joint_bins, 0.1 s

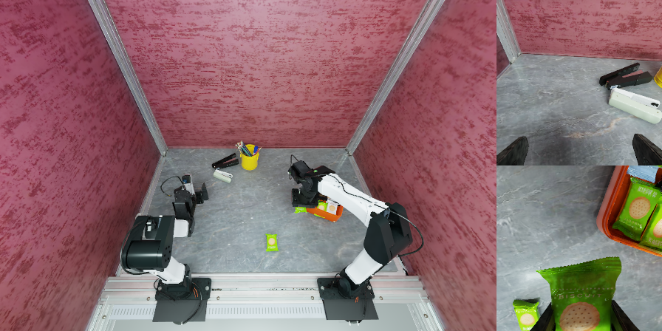R joints 28 96 77 -65 5 34, 293 -162 124, 14 -3 -99, -11 -99 2, 41. L joints 0 89 21 52 -2 -4, 397 315 115, 96 5 -28, 7 -100 5, 92. Camera -131 74 893, 64 -1 -77, -1 -100 1

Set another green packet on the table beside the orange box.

131 129 119 137 128 123 110 128 128 128 128 128 128 255
